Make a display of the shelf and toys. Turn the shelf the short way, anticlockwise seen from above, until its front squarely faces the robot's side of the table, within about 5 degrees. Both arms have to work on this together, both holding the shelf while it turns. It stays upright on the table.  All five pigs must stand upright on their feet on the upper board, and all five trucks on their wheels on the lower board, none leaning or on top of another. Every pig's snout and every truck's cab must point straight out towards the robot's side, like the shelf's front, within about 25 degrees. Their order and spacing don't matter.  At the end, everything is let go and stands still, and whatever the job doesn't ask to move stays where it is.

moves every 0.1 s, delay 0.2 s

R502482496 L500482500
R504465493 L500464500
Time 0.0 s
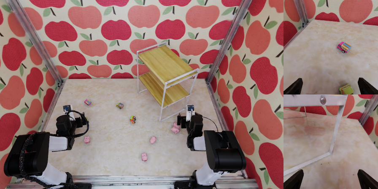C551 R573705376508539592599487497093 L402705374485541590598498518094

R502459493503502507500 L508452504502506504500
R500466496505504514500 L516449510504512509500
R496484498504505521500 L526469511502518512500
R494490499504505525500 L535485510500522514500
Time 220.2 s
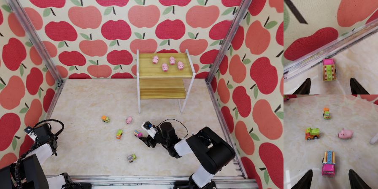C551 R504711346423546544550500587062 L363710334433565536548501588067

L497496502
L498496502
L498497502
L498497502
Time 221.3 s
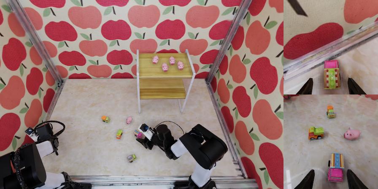C551 R499716345423547544549501587054 L360717334431567529543505590057

R496508513501505501500 L489500509505497503500
R499504510501504501500 L493497508504499502500
R501503507500504501495 L495494507504499502491
R502505505499503500495 L496495505503499501495
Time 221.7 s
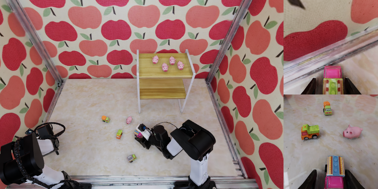C551 R497719348424546546552500585049 L357721335429565528539503592049

R502507504498503499491 L497497503502499501491
R503507503498503499491 L498498502501499500491
R503507504498503499491 L498498502501499500491
R503507503498503499491 L498498502501499500491
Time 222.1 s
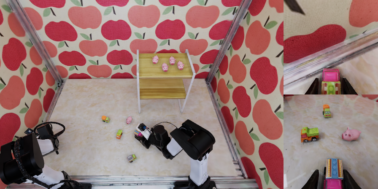C551 R496718348424544547552500585039 L356720336429564529539502592038

R503507504498503499491 L498498502501499500491
R503507504498503499491 L499499502501499500491
R503507504498503499491 L499499502501500500491
R503507503498503499491 L499499502501500500495
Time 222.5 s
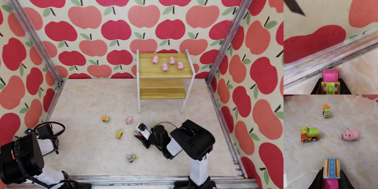C551 R496718348424544547552500585027 L356720336428564529539501592028

R503507503498503499495 L499499502501500500495
R503507503498503499495 L499499502500500500495
R503507503498503499495 L499499502500500500506
R503507503498503499506 L499499502
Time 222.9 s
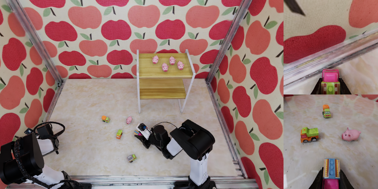C551 R496718348424544547552500585027 L356720336428563529539501592028

R503492503498506499500 L499487502501503500500
R504477503499509499500 L499474502500506500500
R511465505499514499500 L502469502501513500500
R520461507499518499500 L507470503500519500500
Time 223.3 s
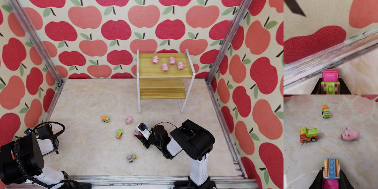C551 R496717349424544548554500584027 L356718336428563529539501592028

R526476507496519497500 L512482502498521498500
R535490506494521496500 L521494500495523497500
R540496507493522495500 L528500498495524496500
R541497506493521496500 L530503497495524496500
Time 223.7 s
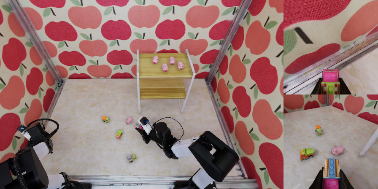C551 R499698352431537562566498575027 L355706337431559541550499586028

R545496507494522496500 L531504496496524497500
R549497509494523496500 L532505496496525497500
R547500508494522496500 L532506496497524497500
R548499509494522497500 L533506497497524497500
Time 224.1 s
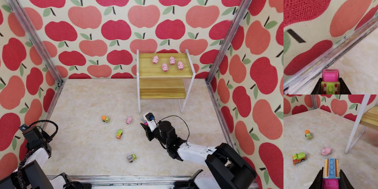C551 R507691354440536571576498565027 L360704335439560551564500577028

R548497509494523497500 L534506498497525497500
R546495509495522498500 L533507498497524497500
R545489510496522498500 L534508497498525497500
R545484512498522499500 L536509497498526497500
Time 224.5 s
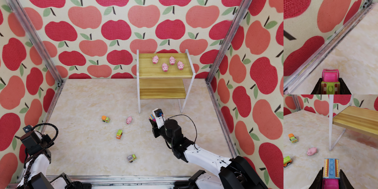C551 R521687357457538582588499547027 L367703334450561561578501563028

R543482512498521499500 L535509497498525497500
R543481512499522500500 L536507498499526497500
R544481511498522500500 L538507497499526497500
R543481511499522500500 L537507497499525497500
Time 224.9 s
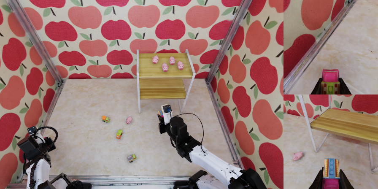C551 R530681360470537588595499532027 L372703332460562568587502549028

R544480512499522500500 L539507497499526496500
R545480513499522500500 L539508496500527496500
R543481512499521500500 L538506496500525496500
R542484518499522500500 L540504496501527497500
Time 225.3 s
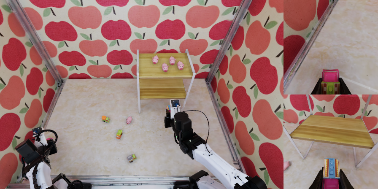C551 R541674364487536592599500514027 L379704331474563573595502532028

R540488524499522500500 L544503496501530496500
R532495522498519500500 L538502496501525496500
R524501523499513499500 L540499496502527496500
R517503525500508500500 L542495496503530497500
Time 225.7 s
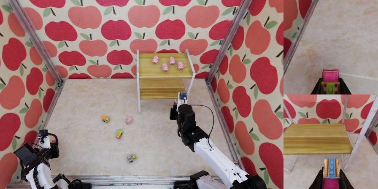C551 R553669372506536593600500494027 L387706328491565575599501511028

R514501521500506500500 L544492496504532497500
R509494514502504500500 L547492495504534496500
R505488507504502501500 L549493494504534495500
R504488505504502501500 L549493492504534495500
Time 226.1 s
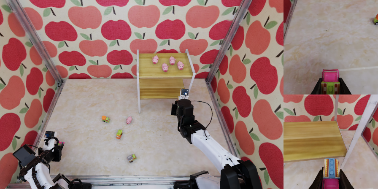C551 R556673377511539591599498488027 L396706327508566575599503486028

R504490504503502501500 L550492491505534495500
R504490504503502500500 L550491491505534494500
R504491504503502500500 L551490490505534493500
R504491504503502500500 L550489490504533492500
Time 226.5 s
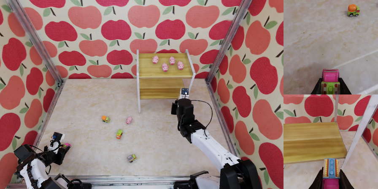C551 R556672377511539592599499489027 L404707324527568569593502462028

R504491504503502501500 L549488489504532492500
R504491504503502501500 L549488488504531492500
R504491504503502500500 L548489487504530491500
R505491504503502500500 L548488487503529490500
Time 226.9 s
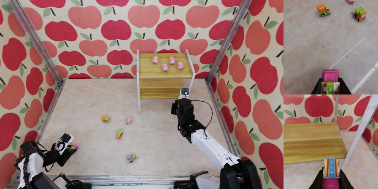C551 R556672377511538592599499489027 L414707322547568556576501435028

R504492504503502500500 L547488487502528490500
R505492504502502500500 L545487487501527490500
R505492503502502500500 L544488486500526490500
R505493503502502500500 L543488485499526489500
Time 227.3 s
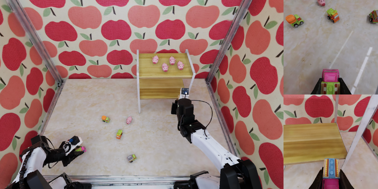C551 R556671377511538592599499489027 L427707319563568537549503413028

R505493503502502500500 L543490484498526490500
R505493503502502500500 L542491483498525490500
R505493503502502500500 L539493484497524490500
R505493503502502500500 L534495486497520491500
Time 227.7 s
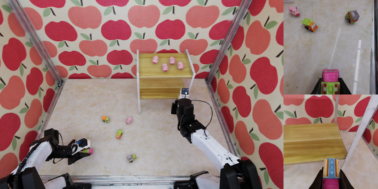C551 R556671377511538592599499489027 L437707317571568517521502402028

R504493503 L528496489497516491500
R503494503 L521498491498510491500
R501496502 L515500493498504491500
R501499501 L512500494498502491500
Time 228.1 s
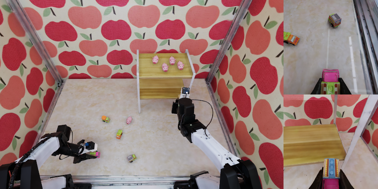C551 R556670378512536592599500488027 L444709314574568501502500400028

L512501491497501491500
L512502487495501491500
L513503486494501491500
L513502487494501491500
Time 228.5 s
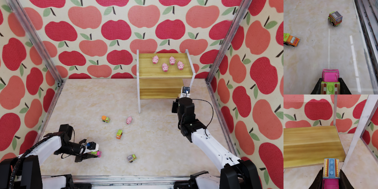C551 R556669378512536593599500488027 L444711316573568503501504400028

L512499487494500491500
L511496487494500491500
L511494486493500491500
L511494485493500491500
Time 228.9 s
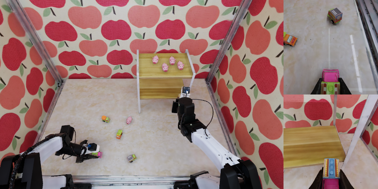C551 R556669378512536593599500487027 L444713316573568503500505400028

L511494485492500491500
L511494485492500491500
L511494485492500491500
L511493485493500491500
L511493485493500491500
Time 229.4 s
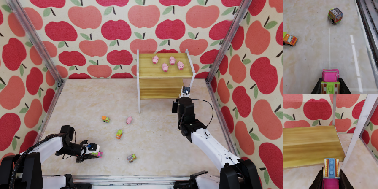C551 R557669378513536592599500487027 L444714316573568503500505400028

L511493485493500491500
L511493485493500491500
L511493485493500491500
L511493487493500492500
L509493490494500493500
L506494494496500495500
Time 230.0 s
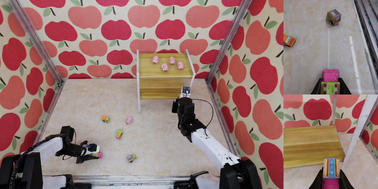C551 R557669378513536592599500487027 L446713314575566501500502400028

L504496496497499496500
L504497496497499497500
L503497497498499497500
L503497497498499497500
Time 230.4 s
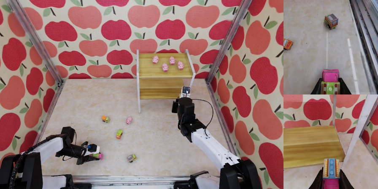C551 R557669378513536592599500487027 L446713313577564500500500400028

L503497498498499497500
L503496498498499497500
L503496498498499497500
L503497498498500497500
L503497498499500497500
L503497498498500497500
L503497498498499497500
L503497498498499497500
R500502511 L503505497499499497500
R500505522 L504513497
R501509533 L504517498
R503511537 L503516502
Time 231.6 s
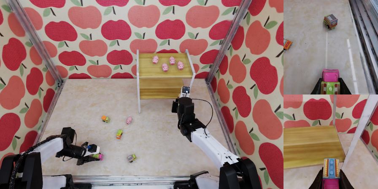C551 R556671381513537592599499487027 L447714312577564499500499400028

R504509535 L503509505
R503507532503499502500 L503503505
R502503527504498502500 L503499504502500498523
R501501524504498502500 L503498502500500498523
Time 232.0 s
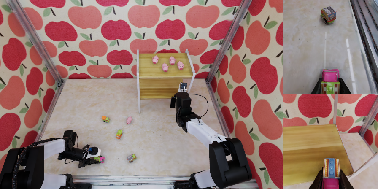C551 R558677392514539591599498485027 L447719312577564499500498400028

R501504517502498501500 L502498501500500498514
R500508513 L502498501
R500508506 L496485502499499498500
R500508503 L489471502
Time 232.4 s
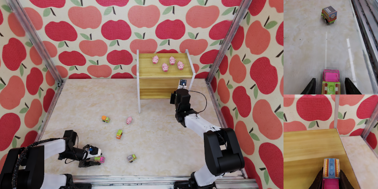C551 R558677398514535593599500485027 L447719312577564499500499400050

R500508500 L489469502500498498500
R500508499498499500514 L489469501499492499500
R501508499498499500512 L490474495496485500500
R501508499498499500508 L487475498494479500500
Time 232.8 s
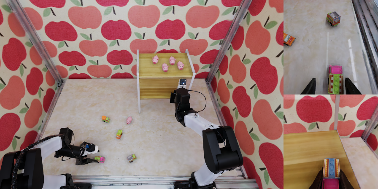C551 R558677399514534593599500485029 L444713314577563502503500400050

R501507499 L485477501493476501500
R498504484 L484482501490476500500
R496502470 L484485503490476500500
R496501466 L486489504491481500500
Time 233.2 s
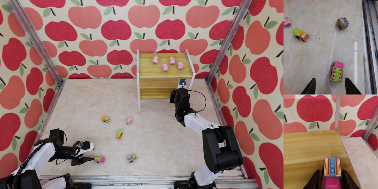C551 R558678399513535593599500486039 L440705315575564518522501403050

R495495459 L486490505493483501506
R494495456498501501500 L485490507494483502506
R494501449495502500500 L482490509495482504500
R497506461494503500500 L486491508496486504500
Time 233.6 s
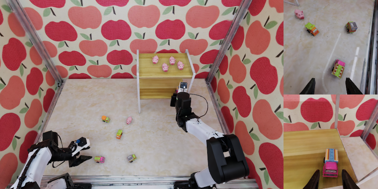C551 R557675391512533594599500487039 L437702315571565528541494409054

R492512463493504500500 L485492509496486504500
R486520463492504500500 L483492509496485504500
R479523456492504500500 L480491511497482504500
R490519466493504500500 L483492510498486504500
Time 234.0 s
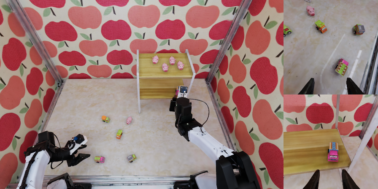C551 R552671379511532594599501488039 L433700317565567536555491417055

R489519472494506500507 L483492510498486504505
R485524476494507499507 L482492511497485504505
R473527474493506499500 L479490513498482505500
R483526479494506498500 L481491512499486505500
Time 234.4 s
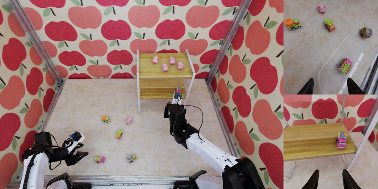C551 R545672372511534594599502488043 L430699318561568541564488424058

R486525482494508498500 L480491513500485505500
R483521484496508498500 L478491514500484506500
R473521482496507498500 L476489516500482506500
R481514487497506499500 L479489515501485506500
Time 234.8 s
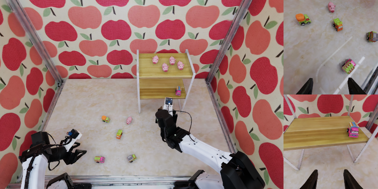C551 R533678366511537592599501487045 L427698320554571546575485435060

R484511487498508500507 L478489516501485506500
R482512487498508499507 L476489516501483507500
R473516484498507498505 L474487517501481507500
R482514486498506497500 L477487516502485507500
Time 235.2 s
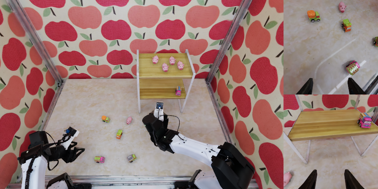C551 R522682363512539591599502486051 L424697321546574549583484446060

R486514486498507497500 L477486517502485507506
R484513485498508497500 L476486517502483507506
R475515484498507497500 L474485518502481508500
R484513485498506496500 L477485516503485508500
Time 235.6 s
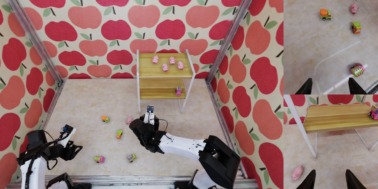C551 R511685360513540591599503485052 L420696323538576553590484459065

R488514485498506495507 L476484517503484508500
R487514485499507494507 L474483518503483508500
R478515484499507494500 L473482519503481508500
R486514484499505494500 L476483518504485508500
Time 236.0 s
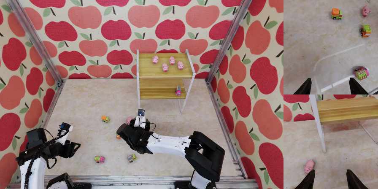C551 R500688356513542590598505483058 L416695325529579554595485471065

R490513484499506493500 L475482518504484508505
R489512485499506493500 L474482519504482508505
R479513485500506492500 L472480520504480509500
R489512484500504491500 L475481519505484508500
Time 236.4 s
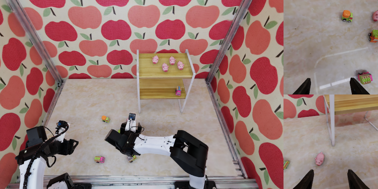C551 R489692353514544589598506481058 L413693327520581555598487484069

R492512484500505491505 L474481519505483508500
R492512485500505490505 L473480519504482508500
R481512485500505491500 L472478521504480509500
R491511485500504490500 L474478520506484508500
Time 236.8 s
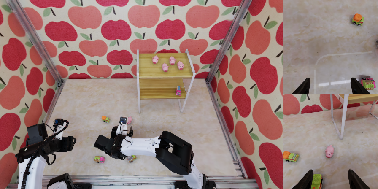C551 R478696349515546588598507479063 L409692328510583555599489497069

R494514484500503489500 L472478520506481508500
R495517486500504489500 L470478520505479508500
R492517488501503489500 L471475520505479509500
R500523489501503489500 L468474522506480509500
